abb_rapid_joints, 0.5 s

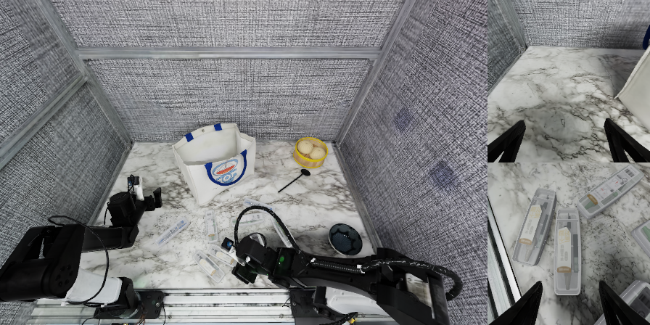R joints 67 73 25 -6 1 3, 123 -39 46, 26 52 -81, 89 -45 0, 68. L joints 6 89 19 47 0 1, 376 339 91, 92 7 -39, 8 -100 -1, 95. Camera -58 -56 795, 64 0 -77, -1 -100 0
T_ROB_R: MoveAbsJ [67.0,72.7,25.2,-6.4,1.3,2.6], vmax, fine, tool0;
T_ROB_R: g_MoveTo 68.5;
T_ROB_L: MoveAbsJ [5.6,88.6,18.9,46.5,0.2,0.7], vmax, fine, tool0;
T_ROB_L: g_MoveTo 94.6;

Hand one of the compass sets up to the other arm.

T_ROB_R: MoveAbsJ [68.1,75.2,23.7,1.0,2.4,3.7], vmax, fine, tool0;
T_ROB_R: g_MoveTo 67.5;
